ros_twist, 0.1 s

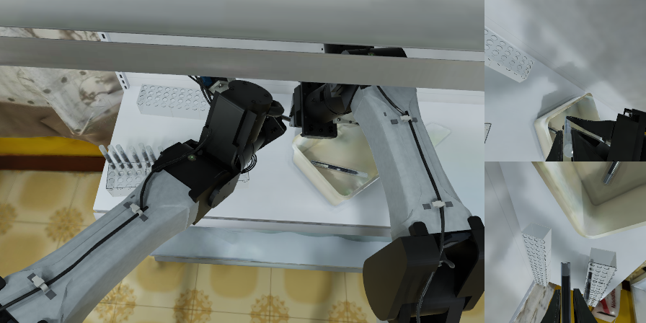R 498 -97 163, 28 35 -89, -94 -7 -32, 14. L 474 -38 217, 80 -32 -51, 17 -69 70, 9. Camera 120 -18 711, 46 3 -89, 6 -100 0

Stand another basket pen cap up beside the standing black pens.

right_twist: {linear: {x: -0.015, y: -0.023, z: 0.059}, angular: {x: -0.06, y: -0.10, z: 0.21}}
right_gripper: {position: 0.026}
left_twist: {linear: {x: 0.022, y: 0.026, z: -0.013}, angular: {x: 0.41, y: 0.11, z: -0.01}}
left_gripper: {position: 0.002}
